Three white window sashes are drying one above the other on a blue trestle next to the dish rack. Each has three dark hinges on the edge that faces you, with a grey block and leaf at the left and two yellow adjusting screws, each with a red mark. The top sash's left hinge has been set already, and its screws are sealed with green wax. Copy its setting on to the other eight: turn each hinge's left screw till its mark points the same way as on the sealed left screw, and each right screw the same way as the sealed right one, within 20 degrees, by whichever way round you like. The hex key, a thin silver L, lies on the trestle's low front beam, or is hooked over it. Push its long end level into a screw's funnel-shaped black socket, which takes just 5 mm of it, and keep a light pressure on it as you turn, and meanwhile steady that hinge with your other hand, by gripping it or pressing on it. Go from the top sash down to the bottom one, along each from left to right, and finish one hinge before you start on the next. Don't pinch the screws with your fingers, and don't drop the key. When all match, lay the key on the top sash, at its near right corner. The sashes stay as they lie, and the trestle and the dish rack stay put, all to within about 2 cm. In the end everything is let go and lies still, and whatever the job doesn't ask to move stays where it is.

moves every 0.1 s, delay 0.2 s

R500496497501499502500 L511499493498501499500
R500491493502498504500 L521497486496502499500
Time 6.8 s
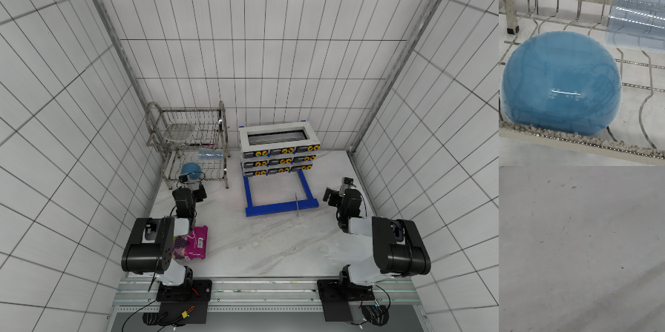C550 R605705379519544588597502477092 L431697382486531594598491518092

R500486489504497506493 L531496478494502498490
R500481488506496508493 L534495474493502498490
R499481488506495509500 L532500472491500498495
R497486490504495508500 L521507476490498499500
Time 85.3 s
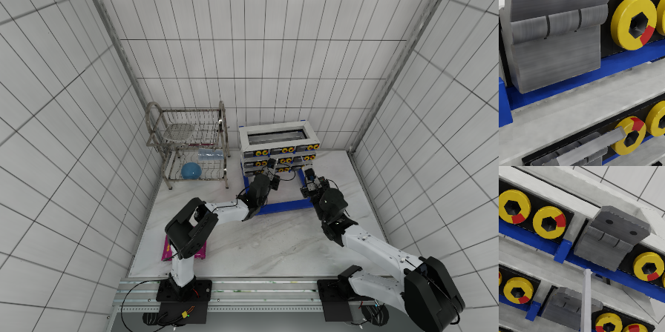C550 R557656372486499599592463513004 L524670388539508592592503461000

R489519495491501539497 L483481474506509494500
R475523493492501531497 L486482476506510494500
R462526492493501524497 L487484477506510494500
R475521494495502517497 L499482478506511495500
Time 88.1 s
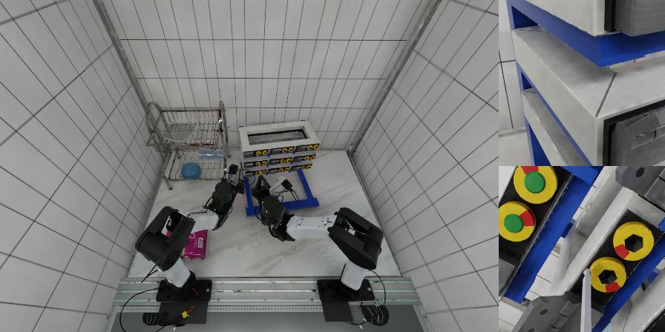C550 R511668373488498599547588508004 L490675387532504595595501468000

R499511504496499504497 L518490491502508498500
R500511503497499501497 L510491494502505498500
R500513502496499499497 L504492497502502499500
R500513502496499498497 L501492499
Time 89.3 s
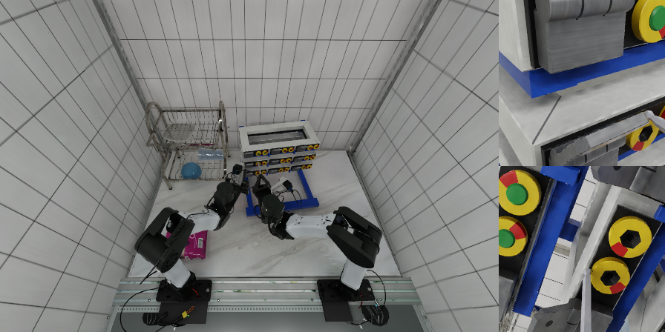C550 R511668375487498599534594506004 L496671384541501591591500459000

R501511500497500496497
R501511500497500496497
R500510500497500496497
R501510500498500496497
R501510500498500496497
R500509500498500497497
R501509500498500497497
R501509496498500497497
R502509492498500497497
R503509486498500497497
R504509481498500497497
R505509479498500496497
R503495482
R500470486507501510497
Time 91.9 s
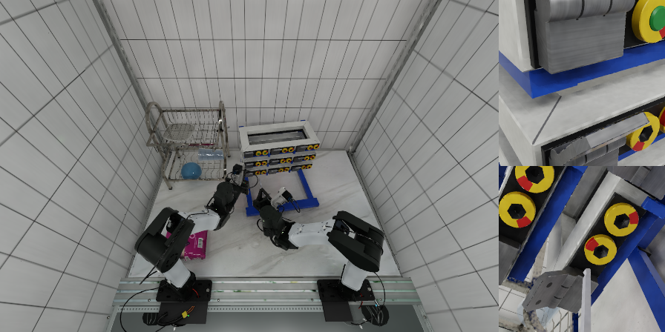C550 R512682366486512598550587497004 L496671384541501591591500459000

R500476500507501510497
R498485500505500507497
R498490500503499505497
R497494500502499503497
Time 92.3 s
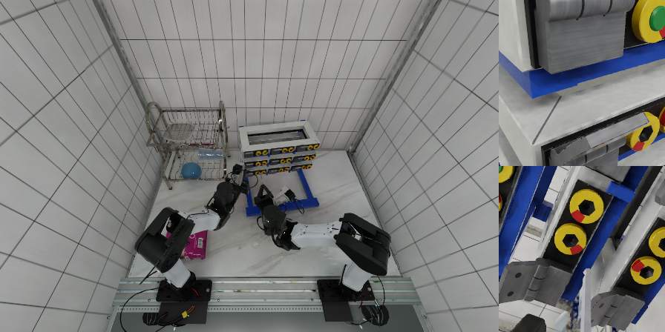C550 R513673365487504599541591502004 L496671384541501591591500459000

R498497500
R498499500
R498500501
R498501500
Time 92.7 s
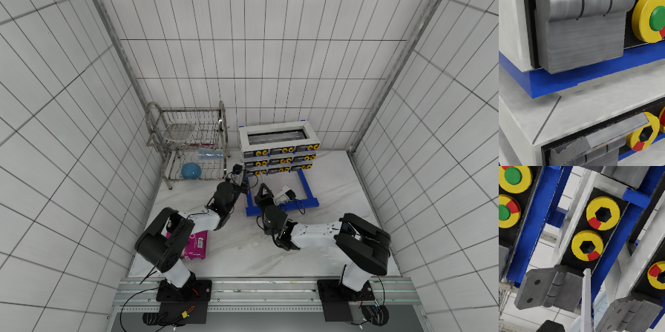C550 R513671365487501599537593504004 L496671384541501591591500459000

R498502500
R498502501
R499502501
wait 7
R498501512
R497501521
R496501526
R499502525
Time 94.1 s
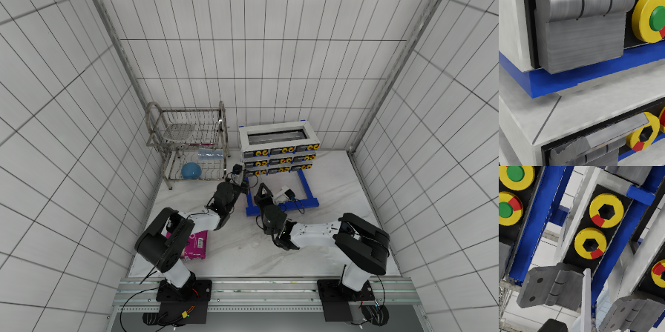C550 R512671365487500599537593504004 L496671384541501591591500459000

R499502520
R499502514
R501502505
R502502499
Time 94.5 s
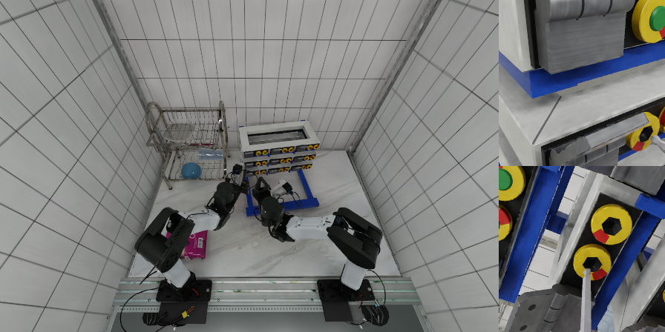C550 R511671373487500599537593504004 L496671384541501591591500459000

R503501495
R504502495
R505502496
R505502496
R505501496
R505502496500501498497
R504501498
R502498501
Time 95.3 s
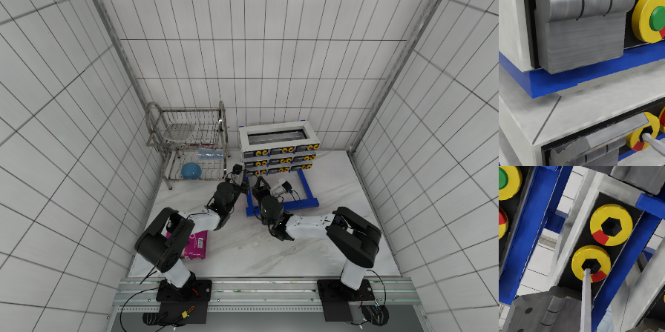C550 R511671374486501599538593504004 L496671384541501591591500459000

R502495503
R502495504
R501495504
R501495504
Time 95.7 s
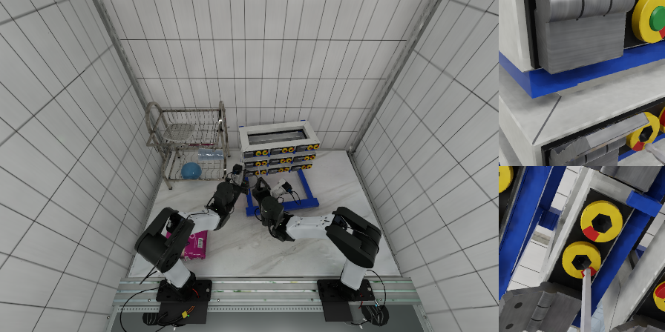C550 R511672374486502599540592504004 L496671384541501591591500459000

R502495504
R502495504
R502495504
R501495503
R500495503
R500495503
R500496502
R501499501
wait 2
L502500505
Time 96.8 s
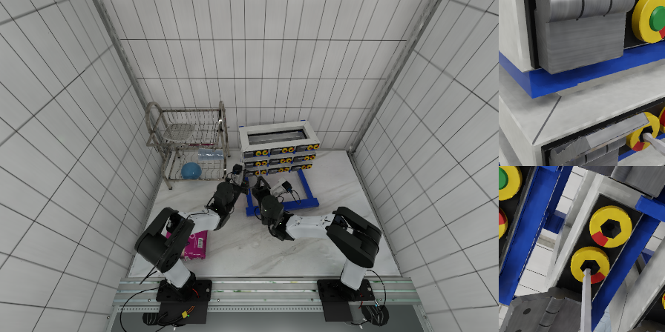C550 R511671374487501599539592505004 L496671384541501591591500459000

L505500509
L507500513
L507504515
L506508513
R501500503500499500497 L502509511
R502500506500497500497 L500507511
